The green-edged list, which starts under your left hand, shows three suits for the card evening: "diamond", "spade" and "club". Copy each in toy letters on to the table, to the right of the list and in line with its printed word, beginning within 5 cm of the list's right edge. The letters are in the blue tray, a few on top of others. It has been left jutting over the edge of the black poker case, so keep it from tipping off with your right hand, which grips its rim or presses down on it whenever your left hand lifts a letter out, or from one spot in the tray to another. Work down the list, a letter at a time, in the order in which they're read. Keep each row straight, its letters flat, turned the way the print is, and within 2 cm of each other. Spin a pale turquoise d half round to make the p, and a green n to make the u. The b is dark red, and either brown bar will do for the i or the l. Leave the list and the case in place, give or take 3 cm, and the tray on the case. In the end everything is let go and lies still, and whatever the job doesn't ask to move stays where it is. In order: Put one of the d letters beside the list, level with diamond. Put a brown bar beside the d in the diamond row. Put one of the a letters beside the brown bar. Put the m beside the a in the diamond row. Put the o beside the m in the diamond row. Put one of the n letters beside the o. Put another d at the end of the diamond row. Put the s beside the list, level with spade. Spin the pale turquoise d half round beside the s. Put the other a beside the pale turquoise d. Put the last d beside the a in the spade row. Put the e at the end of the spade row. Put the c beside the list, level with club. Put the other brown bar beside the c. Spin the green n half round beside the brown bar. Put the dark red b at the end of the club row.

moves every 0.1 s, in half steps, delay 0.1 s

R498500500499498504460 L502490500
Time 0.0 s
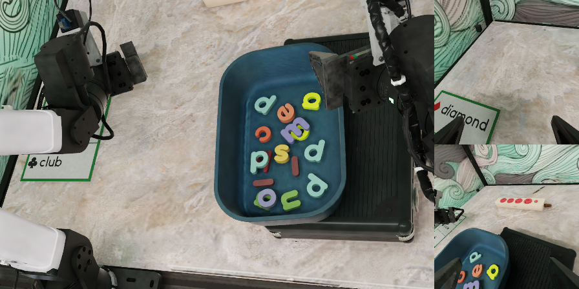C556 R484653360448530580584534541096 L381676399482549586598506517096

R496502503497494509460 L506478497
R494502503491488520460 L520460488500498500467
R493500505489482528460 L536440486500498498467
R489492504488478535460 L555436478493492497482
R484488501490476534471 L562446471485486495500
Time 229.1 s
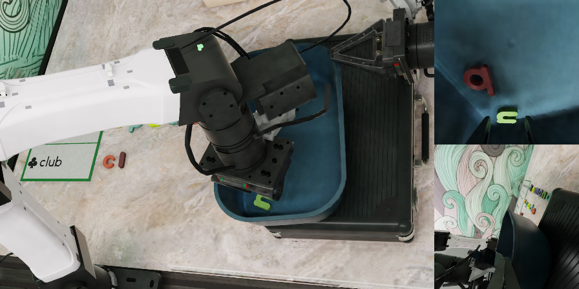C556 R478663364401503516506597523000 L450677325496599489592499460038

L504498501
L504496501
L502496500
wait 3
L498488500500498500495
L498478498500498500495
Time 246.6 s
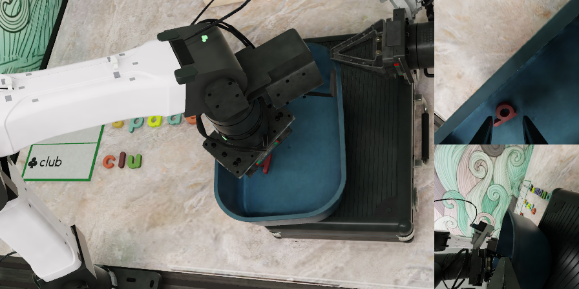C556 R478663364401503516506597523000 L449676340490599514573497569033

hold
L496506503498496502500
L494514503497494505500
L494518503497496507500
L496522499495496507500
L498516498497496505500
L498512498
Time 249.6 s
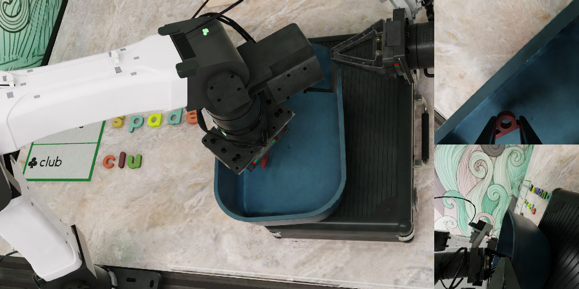C556 R478663364401503516506597523000 L448674341489599513573499568025

L494420499501554494500
L490422502501558496500
L484424501499562496500
L478428504499562496500
L472432505501564496500
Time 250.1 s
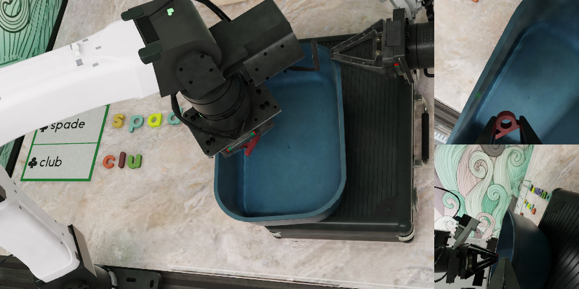C556 R478663364401503516506597523000 L447664341493599514590500544025

L466438506501564496500
L463444508501566494500
L459456509501566496500
L455466508501566496500
L452478506502566498500
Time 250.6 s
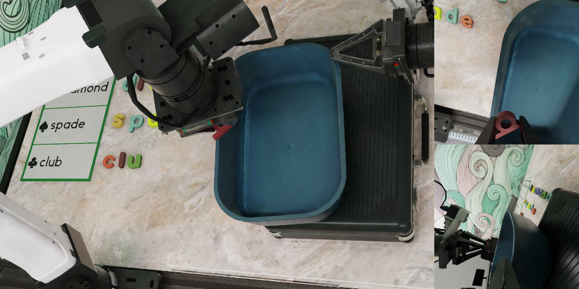C556 R478663364401503516506597523000 L441657344498599513599500511025

L453482508504568497500
L457486509503568495500
L461488509505568493500
L463490510505568493500
L466494512507568491500
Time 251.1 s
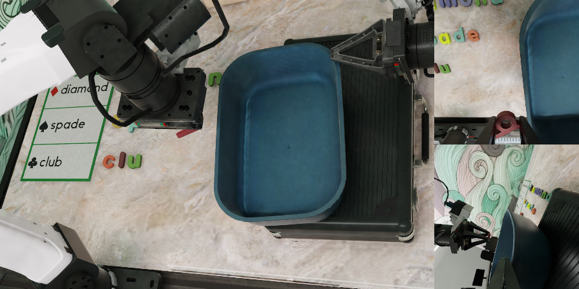C556 R478663364401503516506597523000 L430657345500600510597503477025

L470496515507570491500
L472500515508570490500
L474502517508570490500
L476504516510570488500
L478506516510570488500
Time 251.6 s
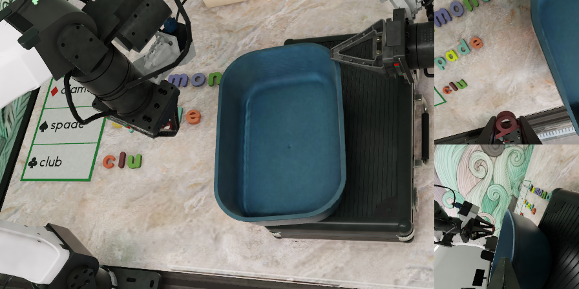C556 R478663364401503516506597523000 L420660347502600506584502445025

L480508516512570488500
L483510517512570488500
L483512519512570488500
L485514519512570488500
L487514518514570487500
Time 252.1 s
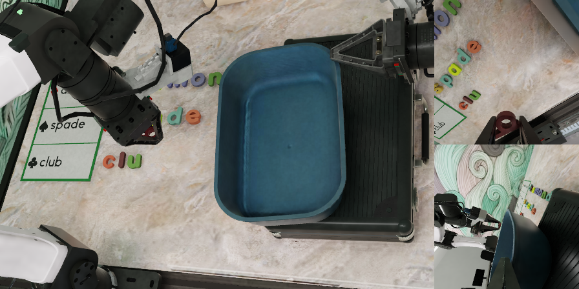C556 R478663364401503516506597523000 L412666348505600502560499420025

L487516518514570485500
L487516520514570485500
L489516520514570485500
L491518520514570487500
L491522520514570487500
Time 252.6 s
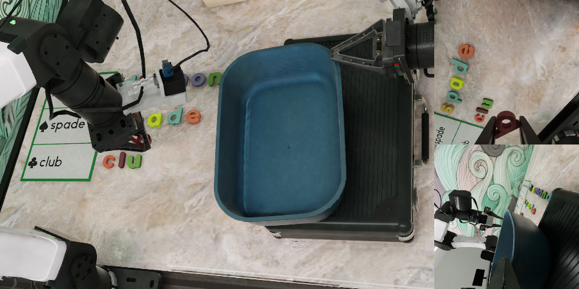C556 R478663364401503516506597523000 L405672349508600499529497404025

L489526520512570488500
L487528520512570488500
L489528520512570488500
L491528520512568488500
L493530519512568488500
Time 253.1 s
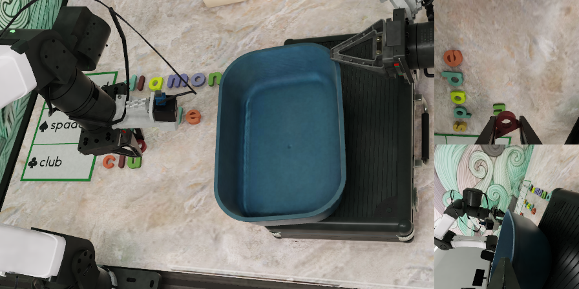C556 R478663364401503516506597523000 L399679351510599496493496400025

L495532517512568488500
L497532517512568488500
L503520516512552488500
L507518515512546488500
L509516515512542488500
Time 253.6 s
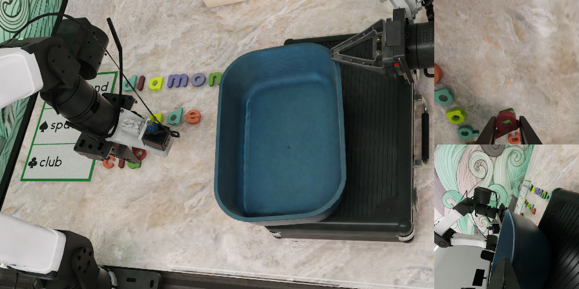C556 R478663364401503516506597523000 L395687352510599492461497408025

L508518511510540490500
L510514510508532490500
L510510510508526490500
L510510510508520490500
L509510507507518491500
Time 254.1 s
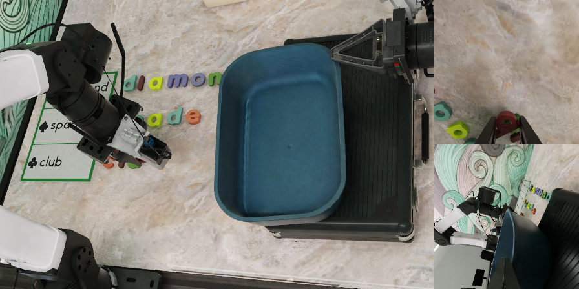C556 R478663364401503516506597523000 L395691352511599492445499416025

L511512506507516491500
L511510506507514491500
L511504506507510493500
L511498506507508493500
L512494508507506493500
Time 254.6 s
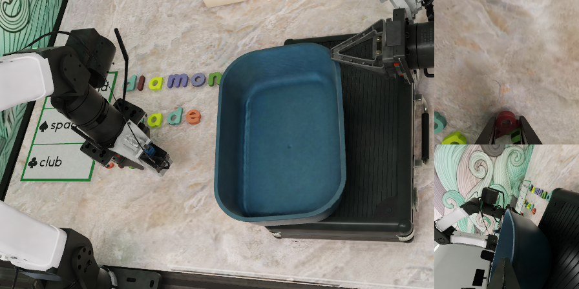C556 R478663364401503516506597523000 L394694352511599491440499420025

L511494504505506493500
L513494504505506493500
L513494504505506493500
L511494504505504493500
L509494503503502495500
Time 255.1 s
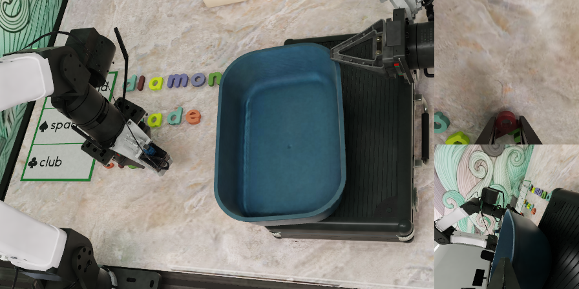C556 R478663364401503516506597523000 L395694353512599492439501421025

L504494501
L504494501
L500496502
hold
hold
